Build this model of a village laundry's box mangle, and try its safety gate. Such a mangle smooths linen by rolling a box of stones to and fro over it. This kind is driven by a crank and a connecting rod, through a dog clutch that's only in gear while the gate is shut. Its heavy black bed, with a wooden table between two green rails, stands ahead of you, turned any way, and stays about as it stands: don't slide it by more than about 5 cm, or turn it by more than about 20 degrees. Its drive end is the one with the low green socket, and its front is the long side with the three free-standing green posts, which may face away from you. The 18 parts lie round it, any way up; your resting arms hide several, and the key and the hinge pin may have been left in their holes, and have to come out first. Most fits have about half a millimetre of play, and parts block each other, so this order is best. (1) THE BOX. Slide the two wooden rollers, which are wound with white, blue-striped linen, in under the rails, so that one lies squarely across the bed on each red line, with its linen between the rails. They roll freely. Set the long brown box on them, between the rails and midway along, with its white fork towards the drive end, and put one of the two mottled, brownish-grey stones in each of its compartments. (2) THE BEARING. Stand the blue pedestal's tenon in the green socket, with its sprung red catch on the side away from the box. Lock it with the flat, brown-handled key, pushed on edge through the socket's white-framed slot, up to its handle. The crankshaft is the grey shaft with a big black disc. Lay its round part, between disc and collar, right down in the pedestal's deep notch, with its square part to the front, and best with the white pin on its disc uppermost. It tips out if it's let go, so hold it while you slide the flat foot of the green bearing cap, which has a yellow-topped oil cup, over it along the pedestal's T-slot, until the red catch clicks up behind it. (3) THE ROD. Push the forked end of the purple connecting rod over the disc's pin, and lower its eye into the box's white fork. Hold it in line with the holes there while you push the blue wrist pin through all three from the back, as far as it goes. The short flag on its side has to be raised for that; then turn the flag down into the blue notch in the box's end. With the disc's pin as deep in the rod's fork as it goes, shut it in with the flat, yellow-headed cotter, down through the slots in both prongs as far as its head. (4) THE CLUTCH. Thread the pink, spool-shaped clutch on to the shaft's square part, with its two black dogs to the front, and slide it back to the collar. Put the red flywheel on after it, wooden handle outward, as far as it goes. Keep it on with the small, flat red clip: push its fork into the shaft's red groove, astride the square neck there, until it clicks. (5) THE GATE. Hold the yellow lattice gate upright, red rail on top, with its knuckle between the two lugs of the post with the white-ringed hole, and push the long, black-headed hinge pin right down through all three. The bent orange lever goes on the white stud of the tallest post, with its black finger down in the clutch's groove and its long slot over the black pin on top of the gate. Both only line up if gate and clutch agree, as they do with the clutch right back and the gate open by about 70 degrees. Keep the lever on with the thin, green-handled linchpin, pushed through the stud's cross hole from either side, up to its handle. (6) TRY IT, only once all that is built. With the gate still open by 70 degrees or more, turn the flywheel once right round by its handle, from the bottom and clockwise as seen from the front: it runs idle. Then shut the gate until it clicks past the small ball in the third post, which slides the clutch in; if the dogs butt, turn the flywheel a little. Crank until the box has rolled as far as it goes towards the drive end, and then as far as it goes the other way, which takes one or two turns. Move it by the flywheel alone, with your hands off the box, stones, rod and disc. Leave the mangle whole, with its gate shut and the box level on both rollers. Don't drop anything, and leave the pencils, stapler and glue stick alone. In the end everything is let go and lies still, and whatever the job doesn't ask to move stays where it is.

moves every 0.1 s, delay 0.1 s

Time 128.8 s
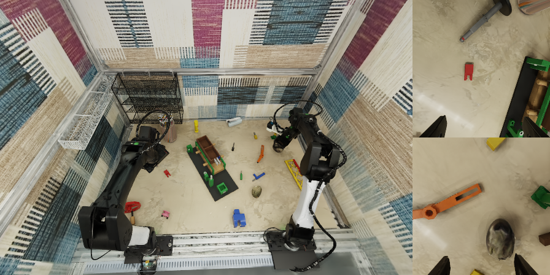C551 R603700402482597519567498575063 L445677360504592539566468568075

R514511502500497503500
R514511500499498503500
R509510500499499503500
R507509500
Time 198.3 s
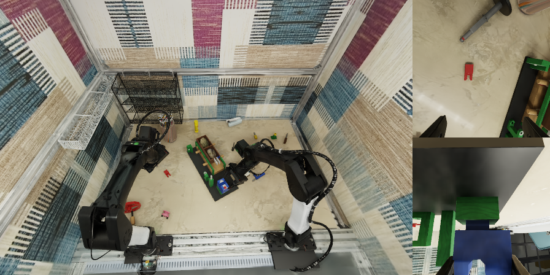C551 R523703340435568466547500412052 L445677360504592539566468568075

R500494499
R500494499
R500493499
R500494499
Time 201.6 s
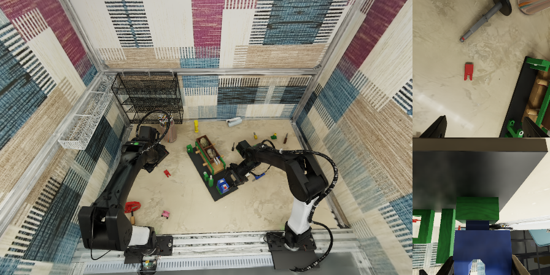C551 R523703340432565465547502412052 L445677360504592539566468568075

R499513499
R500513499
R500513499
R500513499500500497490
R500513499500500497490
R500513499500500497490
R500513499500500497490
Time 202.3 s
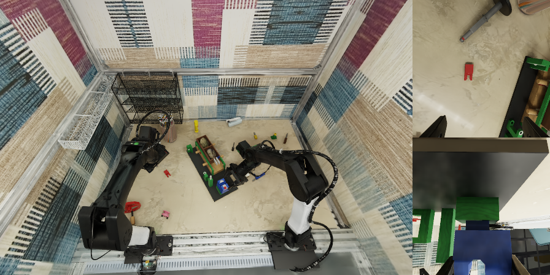C551 R523703340432564465547502412052 L445677360504592539566468568075

R500513499500500497490
R500513499500500497490
R500509498499500496490
R500505497499500496490
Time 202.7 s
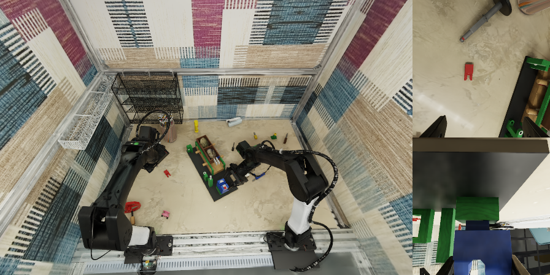C551 R523703340431564465546502411052 L445677360504592539566468568075

R500502498499500496490
R499498498499500496490
R498495499500499496490
R497491500501499497490
R497492500501499497490
R497492500
R498492500
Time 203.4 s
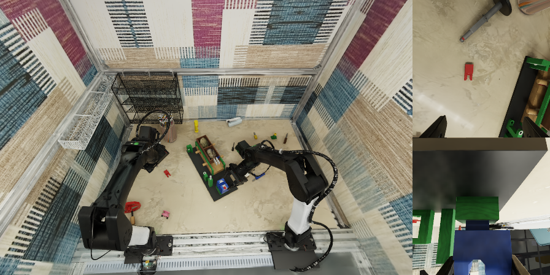C551 R523702340433565465546501411052 L445677360504592539566468568075

R498492500
R498492500
R498492500
R498493500
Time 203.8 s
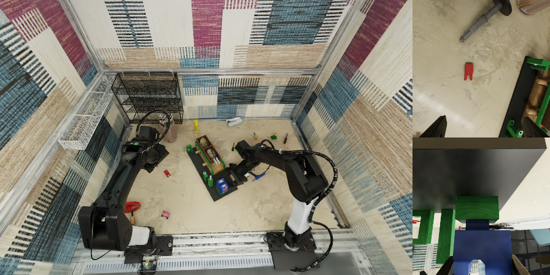C551 R523702340434566465547500411052 L445677360504592539566468568075

R498494500
R499495500
R499496500
R499497500
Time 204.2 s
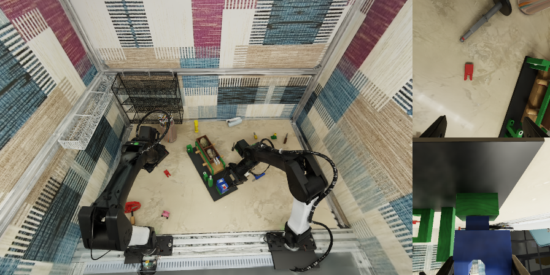C551 R523701340434567465547500412052 L445677360504592539566468568075

R499497500
R499498500
hold
hold
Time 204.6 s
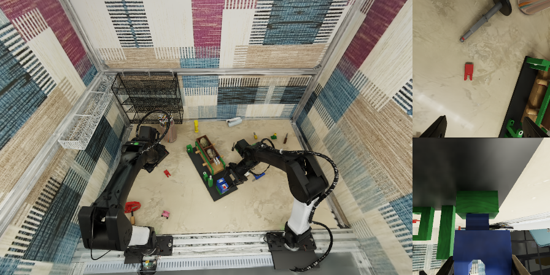C551 R523701340434567465547500412052 L445677360504592539566468568075

hold
L505496490497507504500
L510491479494513509500
L514485471494519513500
L515478468495521514500
L511474467497522515500
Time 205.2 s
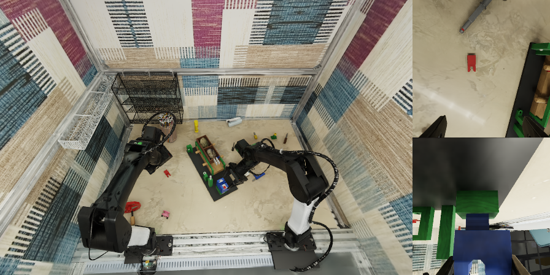C551 R523701340434567465547500412052 L450674354502594534578477558075

L509474468497522515500
L508478470498522515500
L507481471498522515500
L507486475499522515500
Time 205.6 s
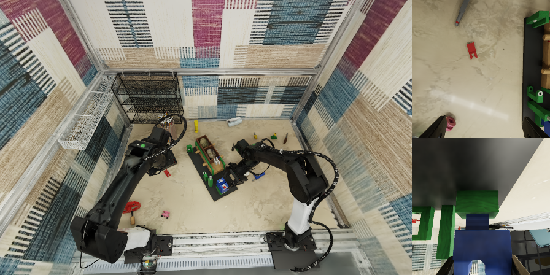C551 R523701340434567465547500412052 L455668345499594533592488538075

L508489480500522515500
L509495486500522515500
L510499491501522515500
L511505494501522515500
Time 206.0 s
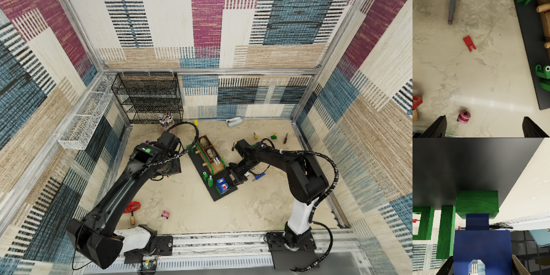C551 R523701340434567465547500412052 L460666340495594533599499515075

L512511496501522515500
L513518496501522515500
L514521498501522515500
L515522498501522515500
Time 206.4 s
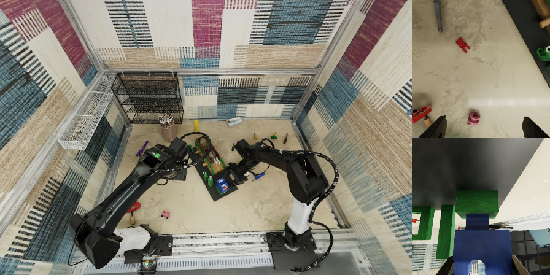C551 R523701340434567465547500412052 L466670337492593535599512492075

L516522499502521515500
L516523498502521515500
L515522497502521515500
L514521497503522515500
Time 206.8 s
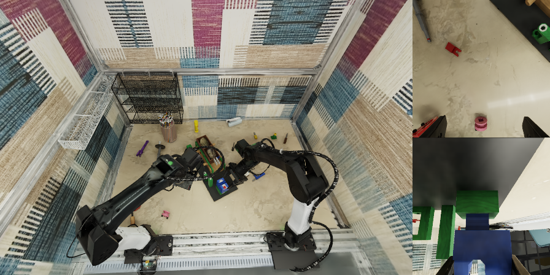C551 R523701340434567465547500412052 L471677334488592537592524470075

L514521496503522515500
L513521495503522515500
L513520494503522515500
L513520494504522515500
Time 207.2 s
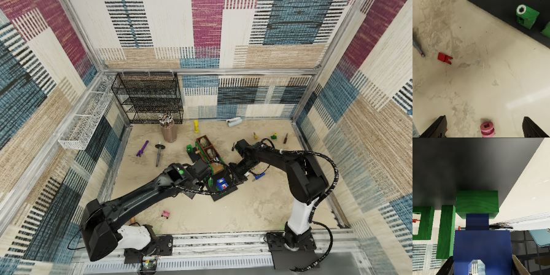C551 R523701340434567465547500412052 L476684331486590541579535450075

L513519495504522516500
L515518496504522516500
L517517498505522515500
L520516500505522515500
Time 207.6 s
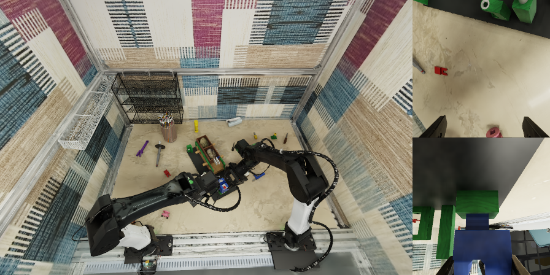C551 R523701340434567465547500412052 L482690328485587546559546434075

L522516501505522515500
L525515504506522515500
L528515504506522515500
L530514505506522515500
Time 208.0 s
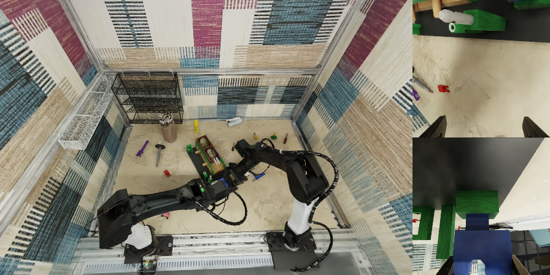C551 R523701340434567465547500412052 L490695327485584552536554424075

L531513505506521515500
L525506506506516510500
L524503505506513508500
L521502504506512507500
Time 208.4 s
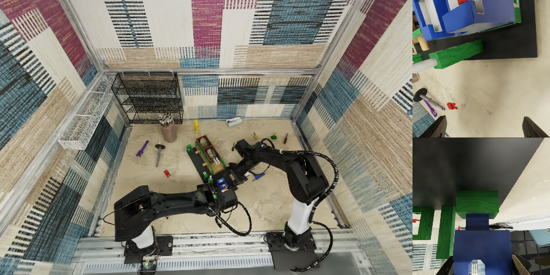C551 R523701340434567465547500412052 L497700327485580557515559421075

L520504503505511508500
L517505503504510507500
L511502504504506505500
L509501503503505504500
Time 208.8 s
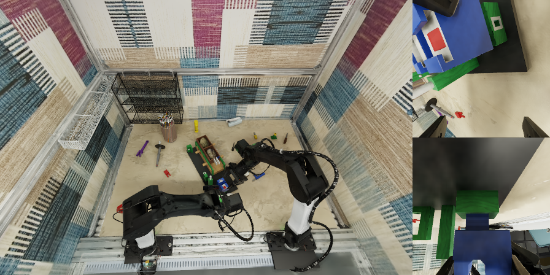C551 R523701340434567465547500412052 L502702327486578560504561421075

L509502501503504504500
L510503500503504504500
L509504500502504504500
L508504500502504504500
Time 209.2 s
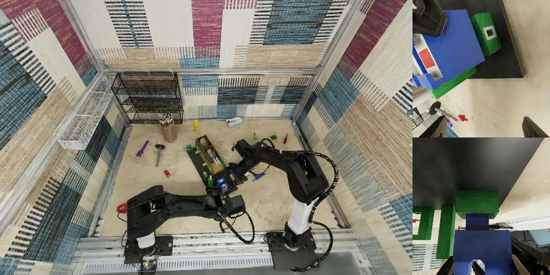C551 R523701340434567465547500412052 L504704327486578562499562422075

L507502501502504503500
L506501501502503503500
L504500502502502502500
L502499502502501502500
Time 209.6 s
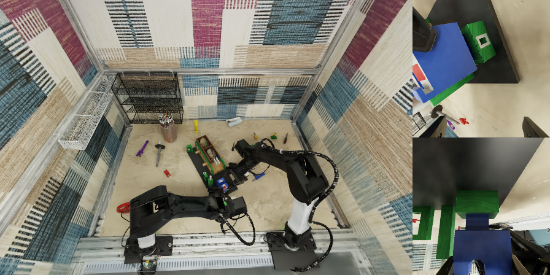C551 R523701340434567465547500412052 L506705326487577562497562422075

L502499502502501502500
L502499502502501502500
L501499502
hold
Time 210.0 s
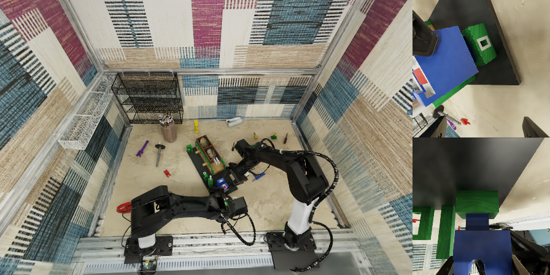C551 R523701340434567465547500412052 L506704327487577563495563422075

hold
hold
hold
hold
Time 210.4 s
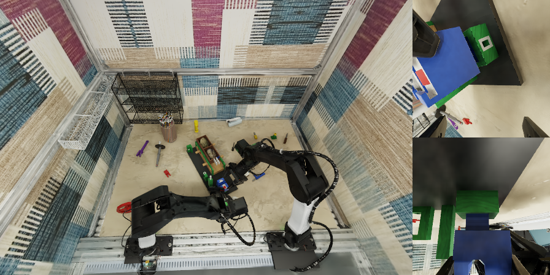C551 R523701340434567465547500412052 L506704327486576564495564423075

R499502501
R499504501501501499490
R499506501
R499508501501501498490
R500509500501501497490
R501511500501500497490
R502511500501500496490
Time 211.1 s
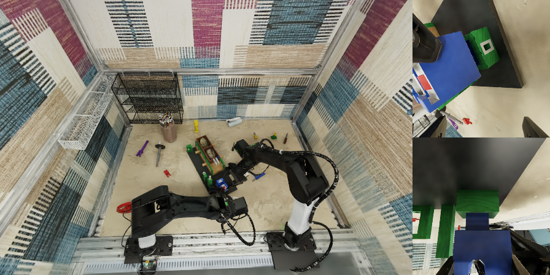C551 R522700339434567465547501412052 L506704327486576564495563423075

R503511501501500496490
R503511501501500496490
R503511501501500496490
R503511501501500496490
R503511501501500496490
R502511501501500497490
R502510501501500497490
R503510501501500497490
R503510501501500496490
R503510501501500497490
R503510501501500497490
R503510501501500497490
R502510501501500496490
R500511501501500496490
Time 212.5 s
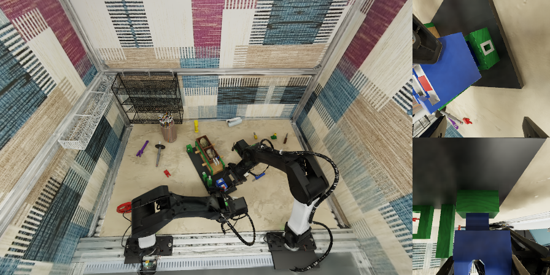C551 R522701339434566466547501412052 L506704327486576563495563423075

R500511500501500496490
R499512499501500497490
R500512499501500497490
R501512500502499497490
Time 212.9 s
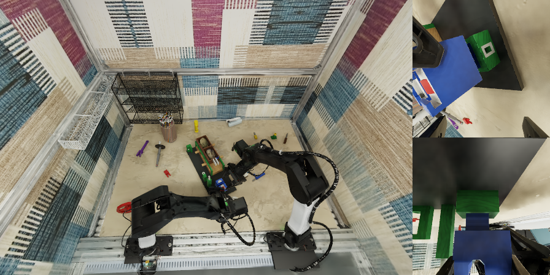C551 R521701339433566466546501411052 L506704327486576563495563423075

R502512500502499496490
R502511500502499496490
R502511500502499496490
R503511500502499496490
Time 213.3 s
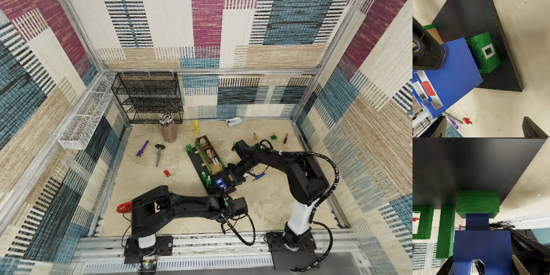C551 R520701339433566466546501411052 L506704327486576563495563423075

R503511500502499496490
R503511501502499496490
R503511501502499496490
R503511501502499496490
R503511500502499496490
R503511501502499496490
R503511501502499496490
R503511501502499496490
R503511501502499496490
R501511501502500496490
R499512502502501496490
R499512500502502496490
R500512499502501496490
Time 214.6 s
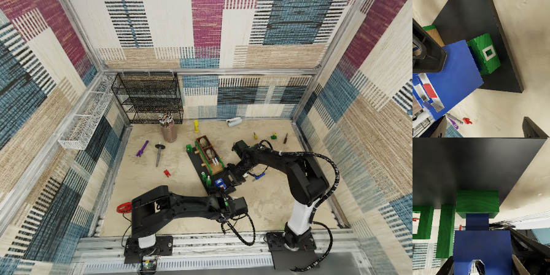C551 R520701339433566467545501411052 L506704327486576563495563423075

R501512500502501496490
R502512500501500496490
R503512501501500496490
R503512501501500496490
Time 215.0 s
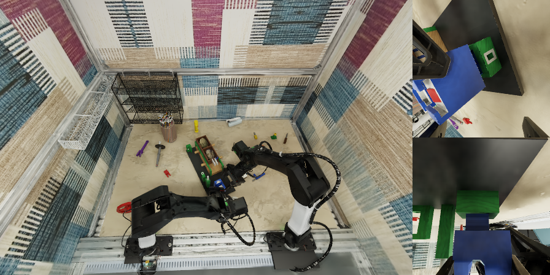C551 R519701338432566467544501410052 L506704327486576563495563423075

R503512501501500496490
R503512501501500496490
R503512501501500496490
R503512501501500496490
R503512501501500496490
R503512501501500496490
R503512501501500496490
R503512501501500496490
R503512501501500496490
R504512501501500496490
R503512501501500496490
R503512501501500496490
R504512501501500496490
R503508500500500495490
R503505499500500495490
R502502499500500495490
R501498498500500495490
R500495499500500495490
R499491500501500496490
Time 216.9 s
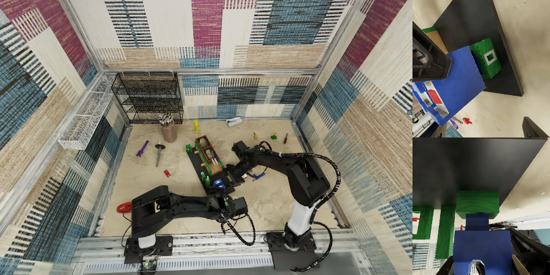C551 R519701338433567468544501410052 L506704327486576563495563423075

R500492500501500497490
R501492500
R501492500
R501492500
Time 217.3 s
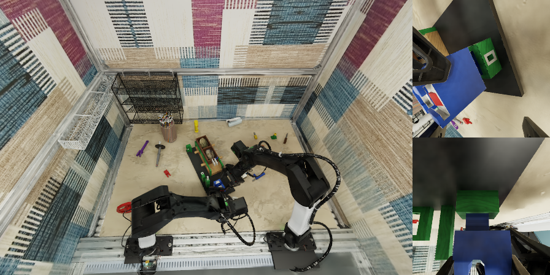C551 R518701338434568468544500410052 L506704327486576563495563423075

R501492500
R501492500
R501492501
R501493501
R501493501
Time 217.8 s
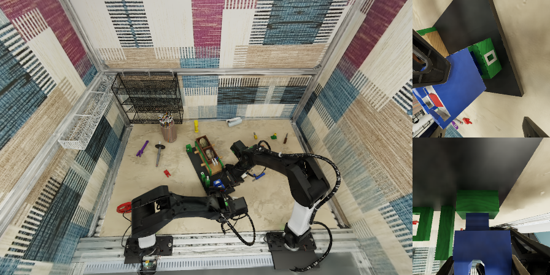C551 R518700338435569468544500410052 L506704327486576563495563423075

R501493501
R501493501
R501493501
R501494501
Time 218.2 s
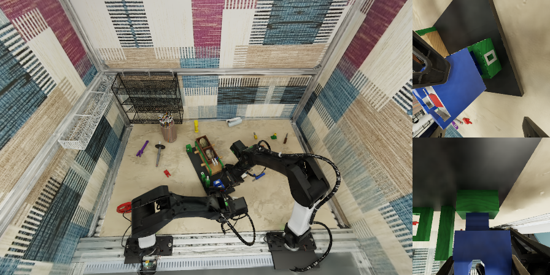C551 R518700338436570468544500410052 L506704327486576563495563423075

R501494501
R500494501
R500494500
R500494500
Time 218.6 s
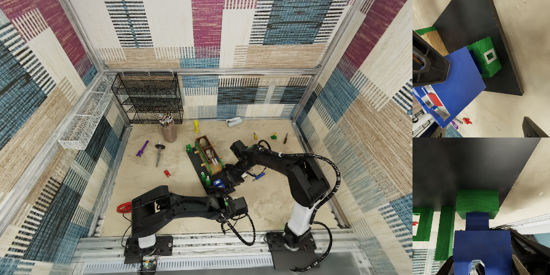C551 R519700338436570468545500411052 L506704327486576563495563423075

R499494500
R499495500
R499498501
R500513501497501498490 L504500500
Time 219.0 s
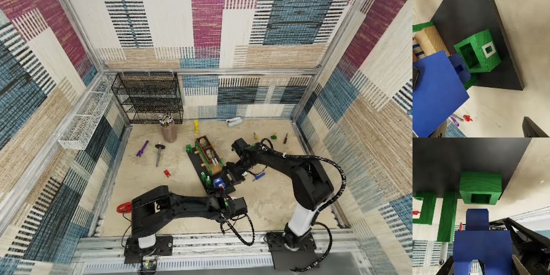C551 R519694338433567470545506411052 L504704327483576563493563423075

R500521499496501496490 L506501500
R500500500500500500490 L506501500
R500500500 L506500501501501497500
L506500501501500497500
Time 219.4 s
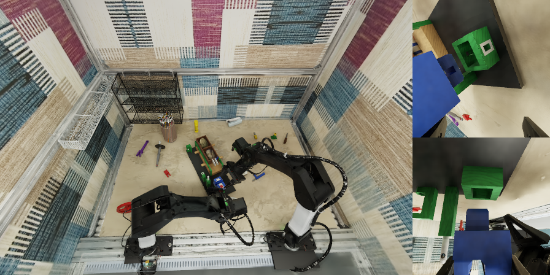C551 R519694338433567469546505411052 L504704326484576563493563422075

L506500501501500497500
L506500501
L505500501
L504500501
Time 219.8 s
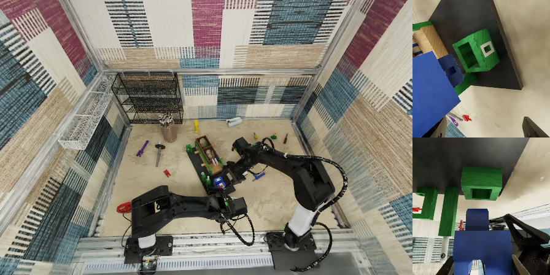C551 R519694338433567469545505411052 L505704326484576563494563422075

L504500501
L504500501
L502499497501500499475
L500498494501500499475
L498499492500500500486
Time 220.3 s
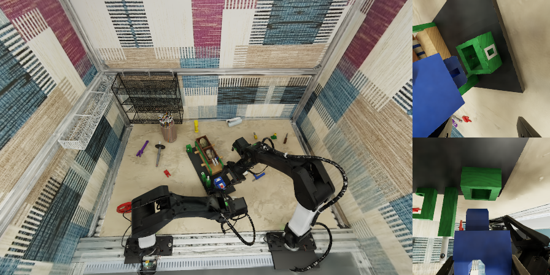C551 R518694338432567469546505411052 L507704327487576564496564423051

L491499491499499503500
R502502502 L487499492499498504500
R503503502 L485499493499498504500
R503503502 L484498491499499505500
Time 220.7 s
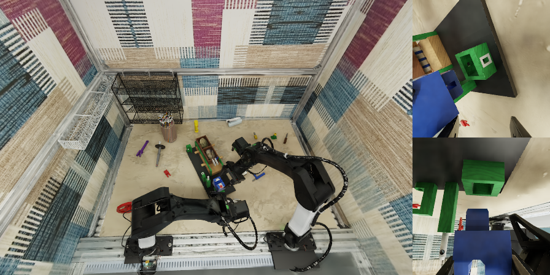C551 R518693338431566469546506412052 L508704324490576564497564423051

R503503502 L483497490499499505500
R503503502 L482497490499499506500
R503503502 L480497493499498506500
R503503503 L478497495499497507500
